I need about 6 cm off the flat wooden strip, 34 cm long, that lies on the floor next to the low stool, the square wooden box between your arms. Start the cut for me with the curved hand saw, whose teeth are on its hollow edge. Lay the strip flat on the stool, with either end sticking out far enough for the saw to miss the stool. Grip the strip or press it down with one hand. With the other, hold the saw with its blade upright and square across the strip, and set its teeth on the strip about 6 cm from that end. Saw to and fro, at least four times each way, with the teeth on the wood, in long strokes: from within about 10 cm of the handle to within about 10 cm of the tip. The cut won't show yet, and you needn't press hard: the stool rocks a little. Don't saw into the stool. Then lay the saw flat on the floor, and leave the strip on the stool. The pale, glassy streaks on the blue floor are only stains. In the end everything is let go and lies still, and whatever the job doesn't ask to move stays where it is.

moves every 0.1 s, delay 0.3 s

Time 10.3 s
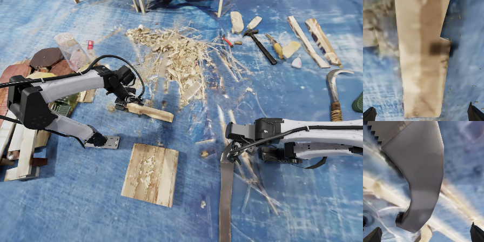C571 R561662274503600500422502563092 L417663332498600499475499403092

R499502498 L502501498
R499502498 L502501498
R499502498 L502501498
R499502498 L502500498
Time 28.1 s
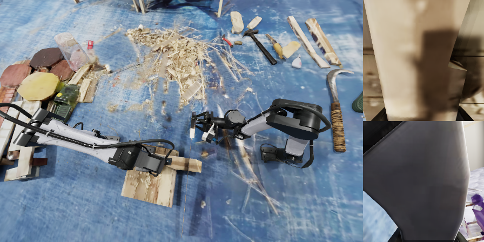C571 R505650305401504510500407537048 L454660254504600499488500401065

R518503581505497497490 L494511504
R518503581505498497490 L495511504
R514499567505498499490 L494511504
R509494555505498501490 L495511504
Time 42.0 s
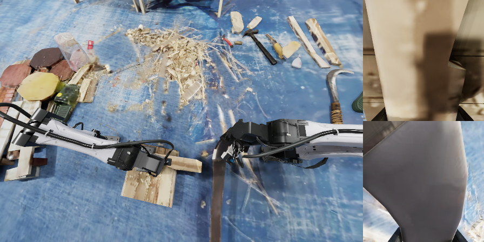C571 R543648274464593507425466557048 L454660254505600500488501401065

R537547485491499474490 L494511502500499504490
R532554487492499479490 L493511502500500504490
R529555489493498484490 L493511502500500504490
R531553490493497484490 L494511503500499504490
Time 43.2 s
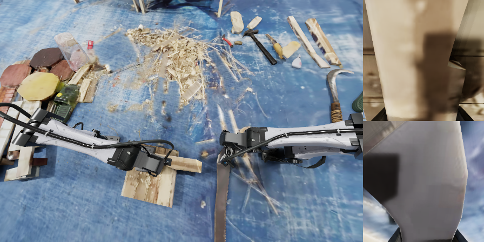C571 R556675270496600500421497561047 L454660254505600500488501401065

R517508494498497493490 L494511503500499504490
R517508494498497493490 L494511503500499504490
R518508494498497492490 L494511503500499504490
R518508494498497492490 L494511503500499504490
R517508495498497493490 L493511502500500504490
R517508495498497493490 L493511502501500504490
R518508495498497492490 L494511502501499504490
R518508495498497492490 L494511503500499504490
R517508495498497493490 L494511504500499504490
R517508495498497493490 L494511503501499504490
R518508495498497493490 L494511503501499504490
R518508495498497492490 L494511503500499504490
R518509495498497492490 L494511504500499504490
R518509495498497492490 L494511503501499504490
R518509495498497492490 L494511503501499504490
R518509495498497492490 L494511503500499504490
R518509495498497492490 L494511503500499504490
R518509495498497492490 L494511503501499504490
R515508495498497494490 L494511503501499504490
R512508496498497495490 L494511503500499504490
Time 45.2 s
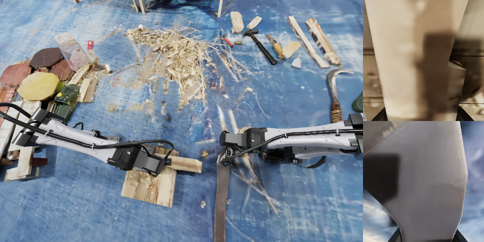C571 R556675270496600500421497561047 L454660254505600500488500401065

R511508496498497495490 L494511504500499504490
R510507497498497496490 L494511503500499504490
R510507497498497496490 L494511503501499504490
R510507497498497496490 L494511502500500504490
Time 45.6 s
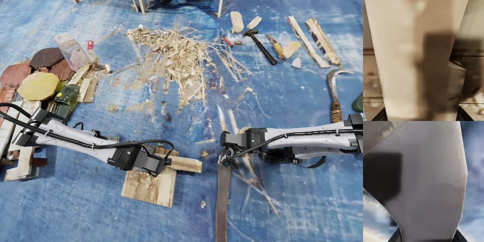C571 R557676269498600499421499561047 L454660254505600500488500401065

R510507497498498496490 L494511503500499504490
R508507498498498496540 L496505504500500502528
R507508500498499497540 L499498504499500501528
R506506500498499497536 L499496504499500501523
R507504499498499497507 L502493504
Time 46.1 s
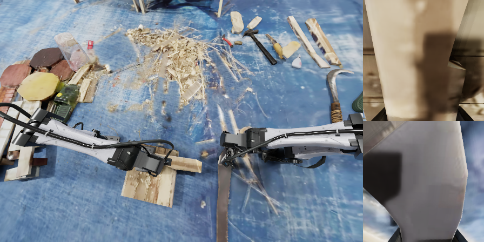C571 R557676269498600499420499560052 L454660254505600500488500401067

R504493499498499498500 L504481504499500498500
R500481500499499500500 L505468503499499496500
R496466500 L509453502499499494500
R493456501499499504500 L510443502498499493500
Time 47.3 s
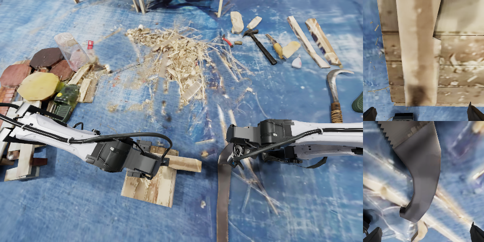C571 R557651269498600499420499560091 L454638254503600499487499401091

L503490502501499497500
L504491502500499497500
L503490502500499497500
L503491502501499497500
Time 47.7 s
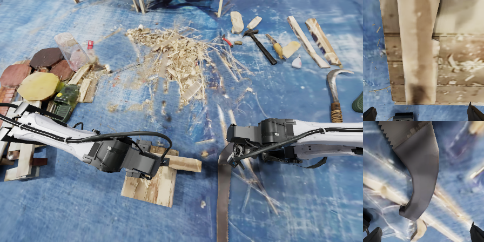C571 R557651269498600499420499560091 L454638254503600499487499401091

L503491502501499497500
L503491502501499497500
L503491502
L502491502
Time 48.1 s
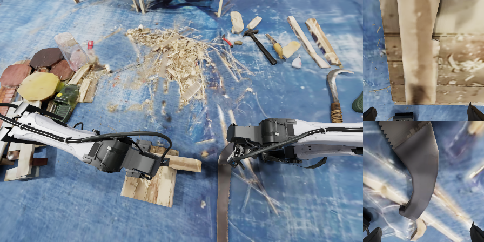C571 R557650269498600499420499560091 L454638254503600499487499401091

L502491502
L503491502
L503491502
L503491502
L503491502
L503492502
L502493502
L502494502
L502495502
L502495502
L501495502
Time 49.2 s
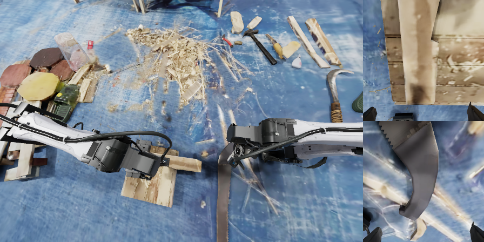C571 R557650269498600499420499560091 L455637254504600499487499401091

L501495502
L501495502
L501495502
L501495502
L501495502
L501495502
L501495501
L501496501
L500497501
L500497500
L500497500
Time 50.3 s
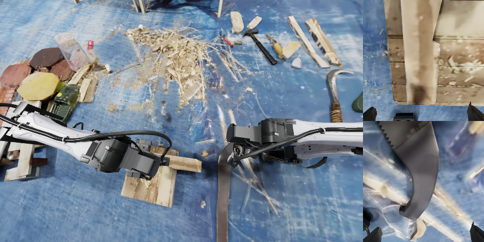C571 R557650269498600499420499560091 L455636254504600500488500401091

L500497500
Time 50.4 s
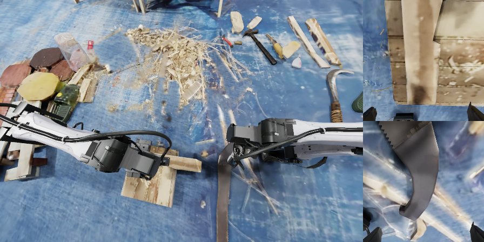C571 R557650269498600499420499560091 L455636254505600500488500401091

done
